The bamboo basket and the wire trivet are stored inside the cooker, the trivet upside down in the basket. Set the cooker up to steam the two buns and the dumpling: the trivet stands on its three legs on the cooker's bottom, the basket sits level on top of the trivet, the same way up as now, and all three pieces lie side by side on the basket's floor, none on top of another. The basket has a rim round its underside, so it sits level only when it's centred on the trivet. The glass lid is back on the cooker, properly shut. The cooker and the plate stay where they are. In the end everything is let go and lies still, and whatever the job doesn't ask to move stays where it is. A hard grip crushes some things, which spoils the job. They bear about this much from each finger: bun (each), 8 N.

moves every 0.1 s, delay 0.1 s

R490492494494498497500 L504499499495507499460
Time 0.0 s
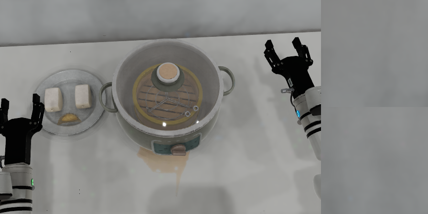C564 R573660371481500598598511519062e582613264 L426663335489494599599488510063e437617233

R480483487487496494500 L508499497490513499460
R473467485483495493500e530398578 L499496494489514500470
R470455482481495492500e520390568 L497496495489514500489
R472457483484496493500e511407549 L500497497493510500500e472480491
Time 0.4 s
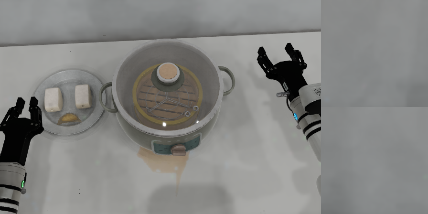C564 R568662367478513597597508522062e588598278 L431663334506506600599485495023e420609229

R469457481483495492500e502409537 L500496498492510501500e476479491
R467463480483494492500e493414526 L508502494488513500500
R479474491490496496500 L501498497492509501500
R481483492490497496500 L501496498492508502500
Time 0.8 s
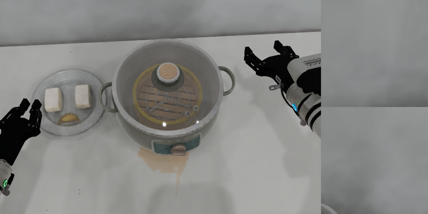C564 R556650360474536589596503527062e588568291 L433662333522519596597482482021e409599228

R478488485486497493500 L509498496488511501500
R479485491491496495500 L504495499492509502500e486478502
R479486492491496496500 L503494500492508503500e488476502
R477490485486496493500 L510501493486510503500
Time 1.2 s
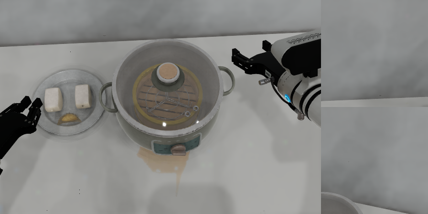C564 R549646354473552581595501531062e582551292 L436661332533531589594479472021e403588230

R469487484486495493500 L510496495484511505500
R469486486487495494500 L508491498485510506500
R473491486488496494500 L509492498484508507500e496456519
R472490488489495495500 L509491499484507509500e501456522
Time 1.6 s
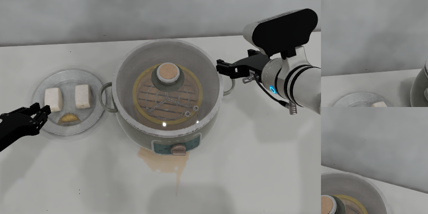C564 R540644347476571566594499535062e571534288 L441662329542553574591475466021e399572238

R470491488490493494500 L509492497484505511500
R476493488490496495500e471481481 L509492498484504512500
R479494489491496495500 L513489501486502512500
R479495489492495495500 L513489502494500514500
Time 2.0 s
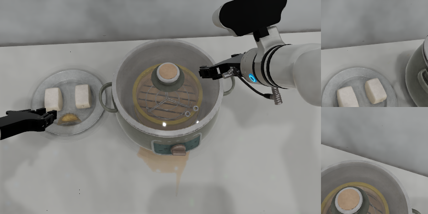C564 R530642342478582553592499540062e557524281 L444661325537575555592477470021e402556248

R488496494495498497500 L509493501498501510500
R495498498 L503497501496500504500
L498499501495500501500
L500499501494501496500
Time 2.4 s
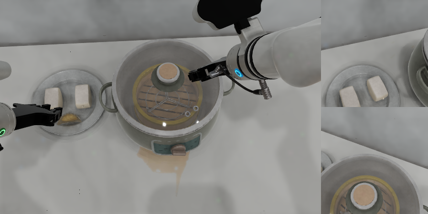C564 R526641340479586547590498543062e553522278 L447659326528581552594488469021e406550253

R494499496497499499500 L502498500489499501500
R487498492493498497500 L506496498484496507500e512498515
R482496491492497496500 L516496492482495510500e524492527
R483496490492497496500e503501502 L516497493485498513500
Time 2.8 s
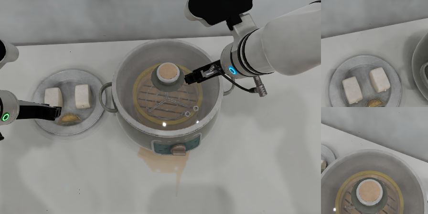C564 R523641338481589541590498544062e552522277 L448658325520590540596490475021e409548256

R485497490493497497500e508503506 L510497498491500511500
R494497496495496496500 L509497500495500506500
R494498496495499497500 L504500498496499504500e504510506
R495499497497499498500 L502500499497499503500e499514502
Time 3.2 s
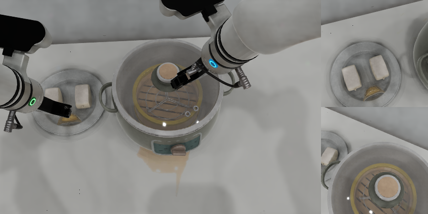C564 R517639334483593532588499548062e553523278 L451656324508595529597499477021e418546265

R495501496497499499500 L498504496
R495500495496499499500 L497504496
R495500496496500498500
R495500496497500498500 Le494511497
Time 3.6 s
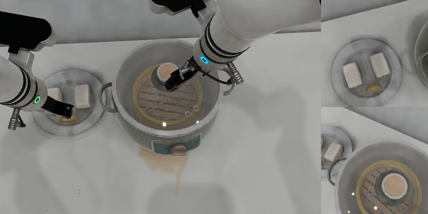C564 R515639333485595527587500549062e552524279 L451657323506596527597500478021e418550265

R495500496497499499500e504506506 Le493512496
R497500497e506504505 L496504497
R503500502
R502500501 L502497503
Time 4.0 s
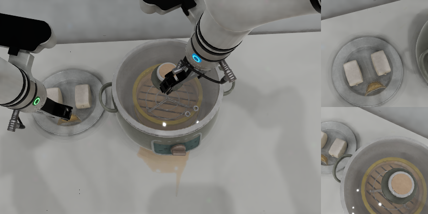C564 R513639331486596524587500550062e552526280 L451658323505596526598501478021e417552265

L501498501
hold
hold
hold
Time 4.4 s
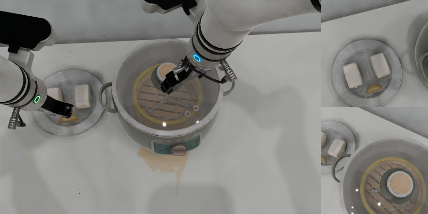C564 R513639331486596524587500550062e552526280 L451657324506596527598500478021e416552265

hold
hold
R495507510
R489514520
R487519521
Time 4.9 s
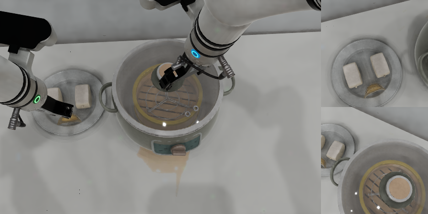C564 R513639333486596525587500549062e552527281 L451657323506596527598500478021e416552265

R489519516
R492514510
R494513506
R495513505
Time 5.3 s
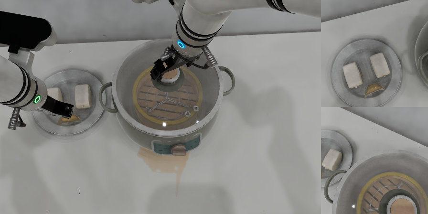C564 R508645342486596525587500549062e548538285 L451657323506596527597500478021e416552265

R496513504
R496510502
R497509500
R498509500
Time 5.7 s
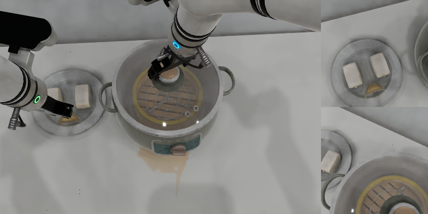C564 R507649344486596525587500549062e547544286 L451657323506596527597500478021e416552265

R498509500
R497509500
R498508499
R499505499
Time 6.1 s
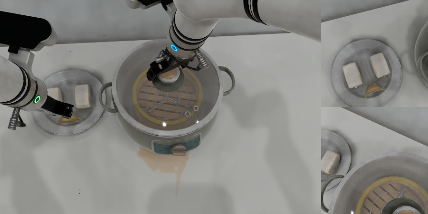C564 R506652345486596525587500549062e546546287 L451657323506596527597500478021e416552265

R499502499
hold
R499501498
R499501498
hold
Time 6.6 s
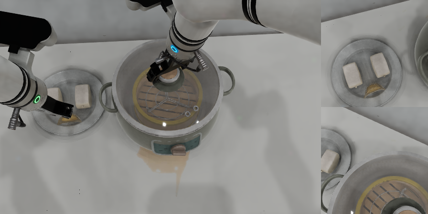C564 R506652345486596524587500549062e546547287 L451657323506596527597500478021e416552265

hold
hold
hold
R499499500500500500460
R499499500500500500460
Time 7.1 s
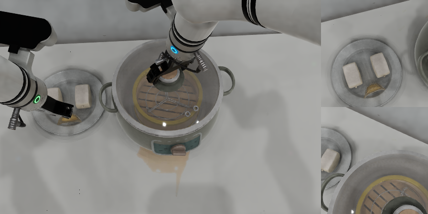C564 R506652344486596524587500549056e546547287 L451657323506596527597500478021e416552265

R500499501500500500460
R499499500500500500460
R499500500500500500460
R500500500500500500460
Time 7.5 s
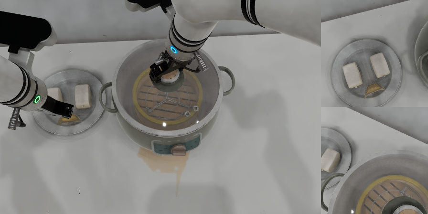C564 R506652344486596524587500550048e546547287 L451657323506596527597500478021e416552265

R502485499
R504470498500501500490
R516470497501505501490
R527479495502508501490 Le497505498
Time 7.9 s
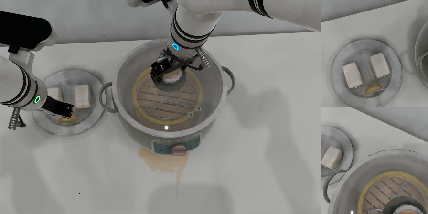C564 R508647342487596523588501548048e547542286 L451657323506596527597500478021e416553265

R534487490501508499490 Le497506498
R532490490502508500490 L499502498
R531493491502508501490e519477493
R534496489501508500490e519480494
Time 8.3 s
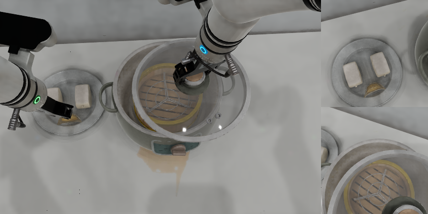C564 R520643337490596525593500537048e553530283 L451657323506596526597500478021e416554264

R521496495501505500490
R520496495501505500490
R526497492502507501490
R536499487501509500490
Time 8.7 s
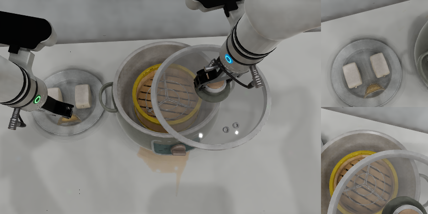C564 R530643332492596526596500528048e558525281 L451657323506596527597500478021e416554264

R520497493501505500490
R518496495501504500490
R525497492501507501490
R536499486500509500490
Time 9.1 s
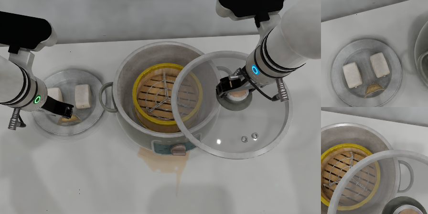C564 R541643328495596527598500519048e561520278 L451657323506596527597500478021e416554264

R520498493501505500490
R518497495501505501490
R525498491501507501490
R536500485500509499490
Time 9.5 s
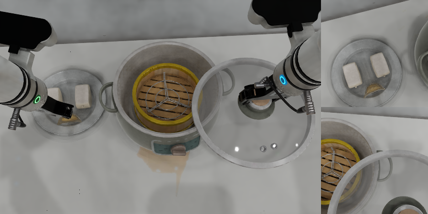C564 R551643323497596527600500510048e564517276 L451657323506596527597500478021e416554264

R519499492501505500490
R517498494501505501490 L504499502
R526498491501507501490 L507498504501500500500
R530500488500507500490 L508497505502500501500
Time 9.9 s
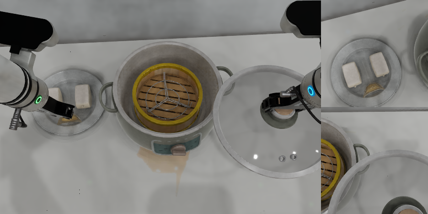C564 R559643320499596528600500502048e566515275 L452657323506596526598500478021e416554264

R523509490501506500490 L518497509503501502500
R523518492501506500490 L529496513504502504500
R523522489499506500490 L532496513504503504500
R514528492499504500490 L531498513505503504500
